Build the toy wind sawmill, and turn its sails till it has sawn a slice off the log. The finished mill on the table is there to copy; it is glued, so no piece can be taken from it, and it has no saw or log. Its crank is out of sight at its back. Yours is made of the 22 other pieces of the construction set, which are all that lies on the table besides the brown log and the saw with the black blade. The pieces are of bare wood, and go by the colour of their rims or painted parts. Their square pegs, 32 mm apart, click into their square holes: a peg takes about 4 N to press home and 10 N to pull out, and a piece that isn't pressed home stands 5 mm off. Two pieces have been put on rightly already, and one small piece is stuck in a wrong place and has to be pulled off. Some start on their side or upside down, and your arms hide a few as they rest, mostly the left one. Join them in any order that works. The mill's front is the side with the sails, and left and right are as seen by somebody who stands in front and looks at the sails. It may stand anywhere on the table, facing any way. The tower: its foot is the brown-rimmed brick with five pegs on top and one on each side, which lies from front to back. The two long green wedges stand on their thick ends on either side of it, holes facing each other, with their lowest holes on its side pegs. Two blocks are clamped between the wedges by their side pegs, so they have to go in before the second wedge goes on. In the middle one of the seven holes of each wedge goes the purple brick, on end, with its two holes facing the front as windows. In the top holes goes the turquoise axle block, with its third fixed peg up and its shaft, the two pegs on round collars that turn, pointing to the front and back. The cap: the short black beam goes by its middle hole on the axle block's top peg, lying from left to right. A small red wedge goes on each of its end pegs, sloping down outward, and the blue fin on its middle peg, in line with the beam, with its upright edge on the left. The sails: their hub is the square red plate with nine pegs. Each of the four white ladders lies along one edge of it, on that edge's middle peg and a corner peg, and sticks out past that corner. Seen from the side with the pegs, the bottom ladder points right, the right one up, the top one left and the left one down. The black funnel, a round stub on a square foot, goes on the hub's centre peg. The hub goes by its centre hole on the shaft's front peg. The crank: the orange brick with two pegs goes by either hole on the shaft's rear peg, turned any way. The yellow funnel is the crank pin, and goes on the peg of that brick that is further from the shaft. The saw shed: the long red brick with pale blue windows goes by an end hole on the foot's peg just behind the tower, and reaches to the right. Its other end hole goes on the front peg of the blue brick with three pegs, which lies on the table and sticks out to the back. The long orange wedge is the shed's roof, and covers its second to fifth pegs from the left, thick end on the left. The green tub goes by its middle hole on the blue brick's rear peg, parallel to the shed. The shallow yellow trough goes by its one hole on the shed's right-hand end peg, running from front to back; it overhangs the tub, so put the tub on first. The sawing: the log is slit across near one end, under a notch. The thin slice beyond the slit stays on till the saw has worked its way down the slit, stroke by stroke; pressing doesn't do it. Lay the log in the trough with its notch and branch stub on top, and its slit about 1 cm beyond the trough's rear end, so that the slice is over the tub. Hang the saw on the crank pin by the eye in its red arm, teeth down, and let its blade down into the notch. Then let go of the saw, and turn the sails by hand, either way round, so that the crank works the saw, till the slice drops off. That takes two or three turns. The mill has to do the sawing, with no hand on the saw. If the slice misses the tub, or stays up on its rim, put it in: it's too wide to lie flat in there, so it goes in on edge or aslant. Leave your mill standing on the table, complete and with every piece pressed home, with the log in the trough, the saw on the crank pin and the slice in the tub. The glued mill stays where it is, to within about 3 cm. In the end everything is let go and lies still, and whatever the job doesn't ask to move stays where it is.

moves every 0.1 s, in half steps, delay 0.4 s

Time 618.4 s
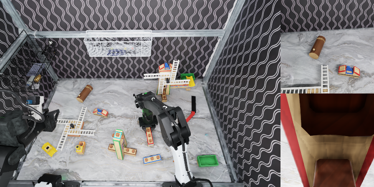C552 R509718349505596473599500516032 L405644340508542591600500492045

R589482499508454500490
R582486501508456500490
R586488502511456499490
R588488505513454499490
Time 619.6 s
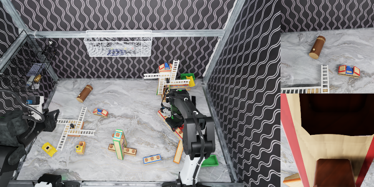C552 R548707346510598481580503560032 L405644340508542591600500492045

R576526487506458493490
R565526488506462493490
R558530493506466493490
R547530502508470494490
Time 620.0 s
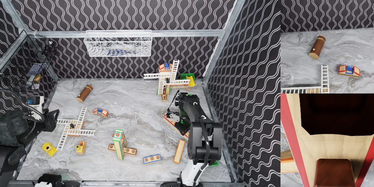C552 R559709341514598483569503572032 L405644340508542591600500492045

R541530503508474494490
R533520507508482494490
R523518514510488494490
R516516519510492494490
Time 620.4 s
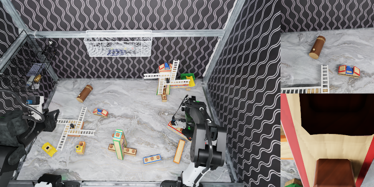C552 R568713336517597482558505581032 L405644340508542591600500492045

R512520516510494494490
R513522512507496496490
R511516511507498496490
R511516511505498495490
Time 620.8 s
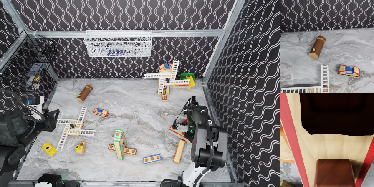C552 R572718334519597484550505586032 L405644340508542591600500492045

R511520511505500497490
R510524509
R511524507
R509522506
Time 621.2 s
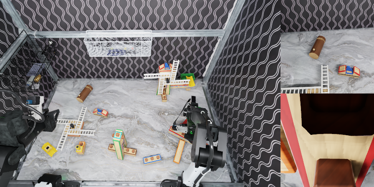C552 R572720335520597486549503587032 L405644340508542591600500492045

R509516506
R509512506
R509512505
R509512505
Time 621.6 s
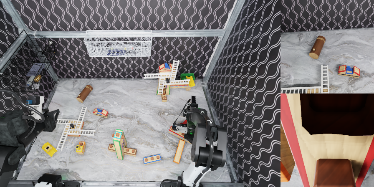C552 R572722335520597487549502587032 L405644340508542591600500492045

R507510504
R505506503
R504504501
hold
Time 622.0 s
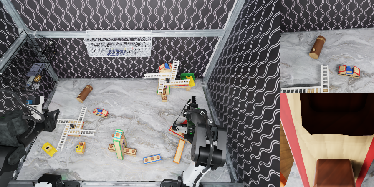C552 R573723335520597487549501587032 L405644340508542591600500492045

hold
hold
R498502499500500500514
R498502499500500500514
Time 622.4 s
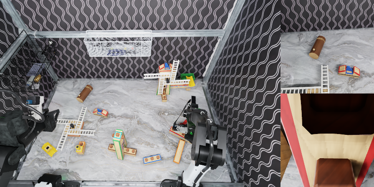C552 R573723336521597488549501587032 L405644340508542591600500492045

R500502500500500500513
hold
hold
hold
R497494497
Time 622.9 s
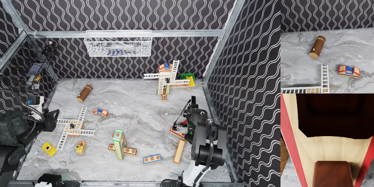C552 R574724336521597488549500587044 L405644340508542591600500492045

R497488497
R495482497
R494476498
R492472498
R493466502
R494464507
R495462511
R493462511
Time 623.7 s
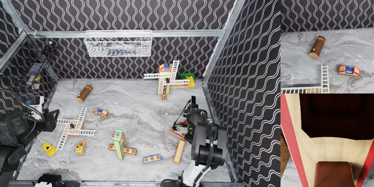C552 R573724336521597487549501587044 L405644340508542591600500492045

R493460511
R491458510
R491456510
R488448513507500498500
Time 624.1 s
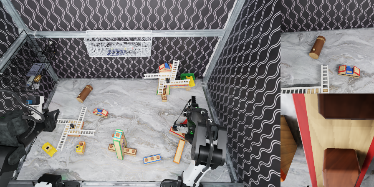C552 R573722335520597485549503587044 L405644340508542591600500492045

R487440517507500498500
R490446516509500498500
R491458510507500498500
R493468504
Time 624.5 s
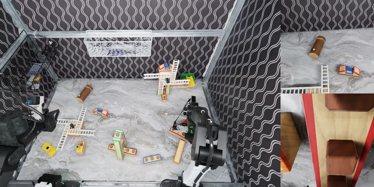C552 R573720335520597484549504587044 L405644340508542591600500492045

R495472505
R494474509507500498500
R495474509507500498500
R495476509507500498500
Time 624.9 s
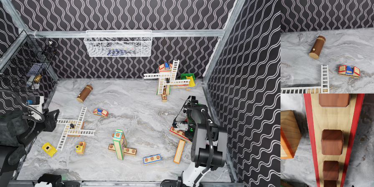C552 R572716336520597485549503587044 L405644340508542591600500492045

R498482506
R499492502
hold
hold
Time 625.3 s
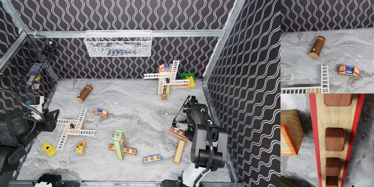C552 R572714337521597486549502587044 L405644340508542591600500492045

hold
hold
R496490501502504501500
R492476500504508501500
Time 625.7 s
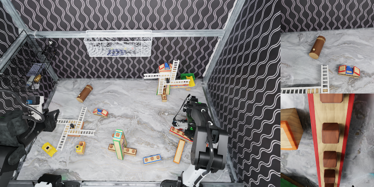C552 R571712337521597488549500587044 L405644340508542591600500492045

R485474496508522502500
R480476490512534501500
R476482483514544504500
R470490480513550506500
R469496475512552507500
R467502470511554507500
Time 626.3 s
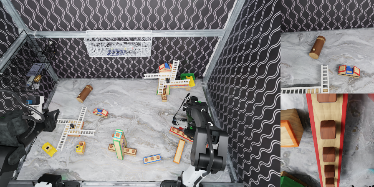C552 R571710337522597489553498585044 L405644340508542591600500492045

R467506468510556509500
R467506468510556509500
R468506471510556509500
R468506471510556511500
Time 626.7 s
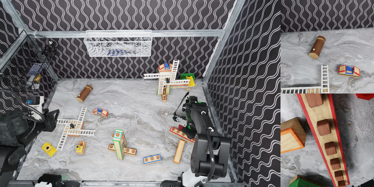C552 R567706336520598493570491570044 L405644340508542591600500492045

R468506473510556511500
R468508473510558511500
R468508473508558510500
R470510473508558510500
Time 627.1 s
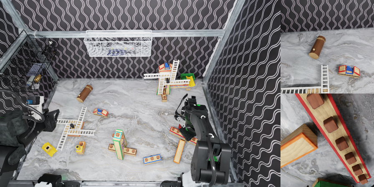C552 R563705333517598495586488550044 L405644340508542591600500492045

R470510473507558512500
R470510473507558512500
R472510474507556512500
R472510474505556512500
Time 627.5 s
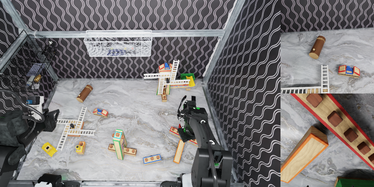C552 R560704331513599497595488528044 L405644340508542591600500492045

R472514474505556512500
R471514476503556511500
R475520479503552511500
R478522482503548511500
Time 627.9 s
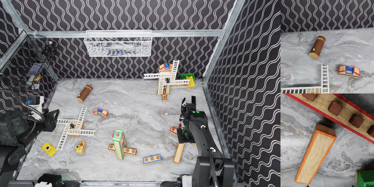C552 R556704329509600499600491501044 L405644340508542591600500492045

R485528488502534509500
R488530497502520507500
R492530506503510505500
R494530509503504503500
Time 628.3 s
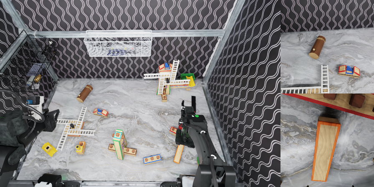C552 R552704325505600500596495473044 L405644340508542591600500492045

R495530509
R496532507
R496528507
R497522505
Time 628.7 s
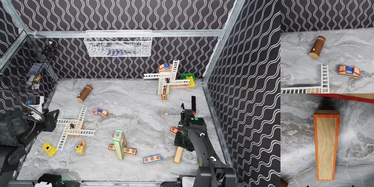C552 R551707323503600499593497463044 L405644340508542591600500492045

R497518505
R497518505
R497518503
R497518503
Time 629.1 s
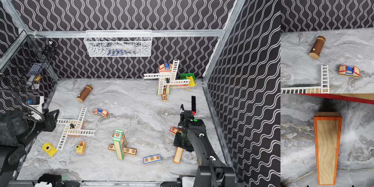C552 R551709324503600500593498463044 L405644340508542591600500492045

R498514501
R497508503
R499502504
hold
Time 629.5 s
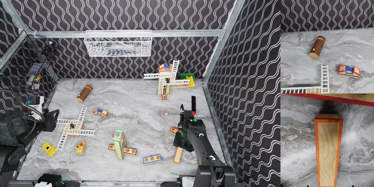C552 R551709324503600501593498463044 L405644340508542591600500492045

hold
hold
hold
R502514501
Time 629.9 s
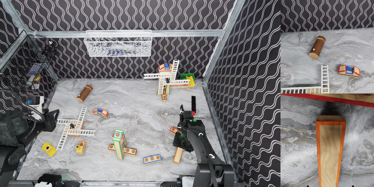C552 R551711324502600501593499463044 L405644340508542591600500492045

R502526501502502501500
R502538499
R504538501
R502526507
R503522511
R503520511
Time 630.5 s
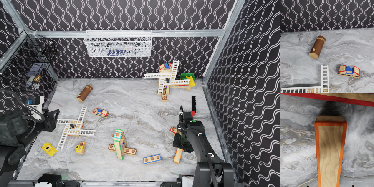C552 R551714324502600500593498463044 L405644340508542591600500492045

R502520507502502501500
R503516505
R503514505
R503516503
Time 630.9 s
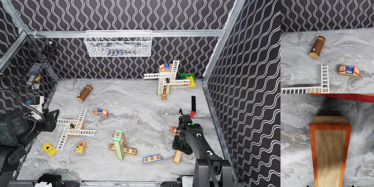C552 R551719323502600500593499463044 L405644340508542591600500492045

R504514501
R504512501
R503508503
R503506503
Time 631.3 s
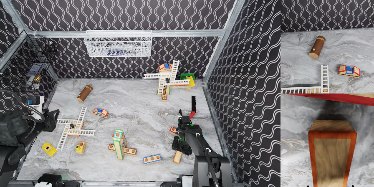C552 R551721324501600500593499463044 L405644340508542591600500492045

R503504503
R504502501
hold
hold
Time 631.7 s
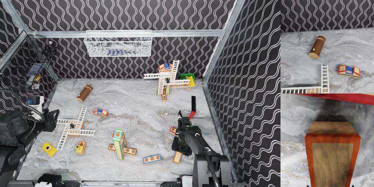C552 R551723323501600501593499463044 L405644340508542591600500492045

hold
hold
R502500501498500499460
R500500500498500499460
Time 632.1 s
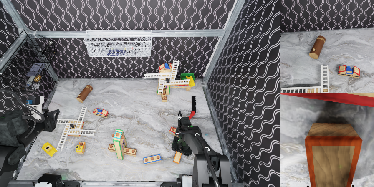C552 R551724324501600501593499463044 L405644340508542591600500492045

R500500500498500499469
R500500500498500499469
R500500500498500499469
hold
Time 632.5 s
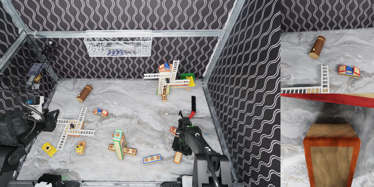C552 R551724324501600501592499462031 L405644340508542591600500492045

hold
hold
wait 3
R500484500
R500468500
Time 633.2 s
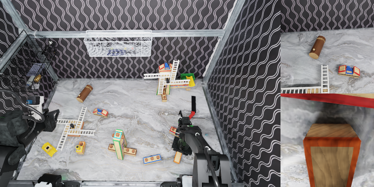C552 R551724324501600500592499462031 L405644340508542591600500492045

R499442502
R501420504
R502398507504504499490
R504388501504508499490
R506406500502524501490
R511430497498538499490
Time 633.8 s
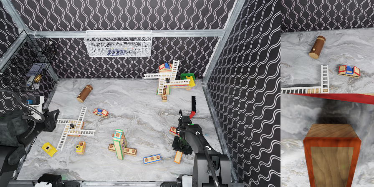C552 R551720324501600498592498462031 L405644340508542591600500492045

R516456496496548501490
R516466500498554501490
R516474509500556500490
R517476515502558501490
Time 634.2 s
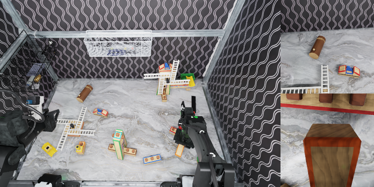C552 R551706328501600502590500456031 L405644340508542591600500492045

R518478519502558499490
R520480520502558499490
R518482519504558499490
R520482518504558499490
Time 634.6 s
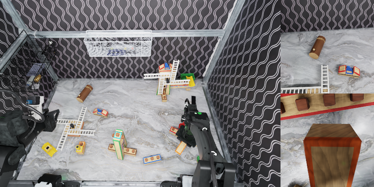C552 R554703329501600499576498435031 L405644340508542591600500492045

R521482520504558499490
R521484522504558499490
R521484522504558499490
R521486520504560499490
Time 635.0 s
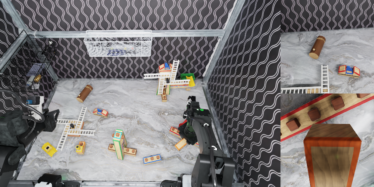C552 R558702332501600498555497417031 L405644340508542591600500492045

R523484523504560499490
R523486523505560497490
R525486523507558498490
R525486521507558498490
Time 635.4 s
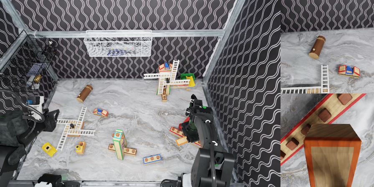C552 R561702335501600497530497405031 L405644340508542591600500492045

R527486524507558498490
R528486526507558498490
R526488526507558498490
R526488526507558498490
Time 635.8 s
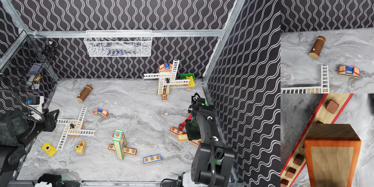C552 R565702337500600496502496400031 L405644340508542591600500492045

R525492523507552498490
R523494521507546498490
R517500515507532498490
R511502513507520498490
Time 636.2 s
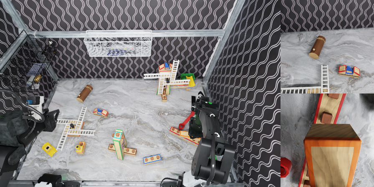C552 R570702339500600495474496403031 L405644340508542591600500492045

R508504510507510498490
R505510505505506497490
R504514501
R503518497
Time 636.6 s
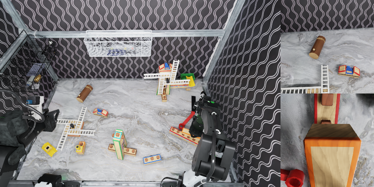C552 R573703341500600496455496411031 L405644340508542591600500492045

R502512499
R502506499
hold
R503500497
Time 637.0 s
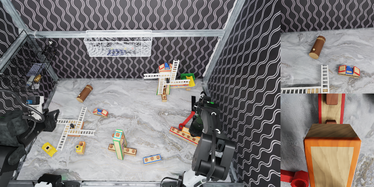C552 R573705342500600498452498412031 L405644340508542591600500492045

R502500494
R502498494
R503496497
R502494499
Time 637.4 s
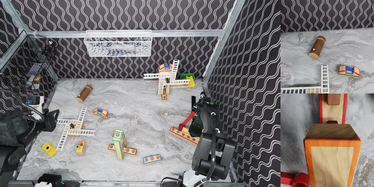C552 R573706343500600498452499412031 L405644340508542591600500492045

R502494499
R502494499
R502494499
R502496499
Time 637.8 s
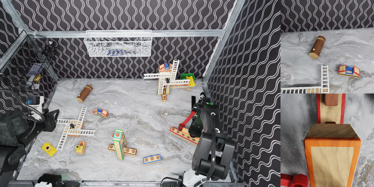C552 R573707342500600498452498412031 L405644340508542591600500492045

R502496499
hold
hold
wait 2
R498506499
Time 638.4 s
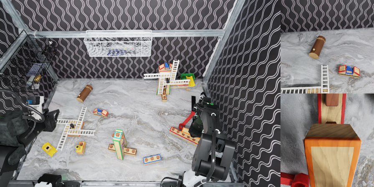C552 R573706342500600499452499412031 L405644340508542591600500492045

R498512501
R498512501
R497514503
R497516505
R497518505
R496516507
R498514508
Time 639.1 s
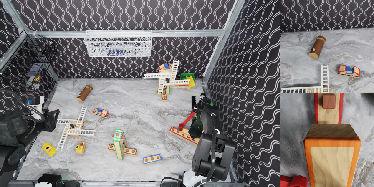C552 R573707341501600498452498412031 L405644340508542591600500492045

R498512508
R498510508
R498508508
R498506508
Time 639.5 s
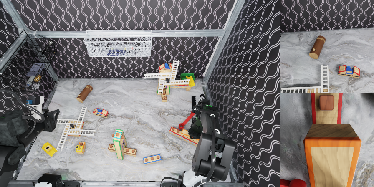C552 R573709341501600498451498413031 L405644340508542591600500492045

R498506506
R498506506
R499506504
R499506502
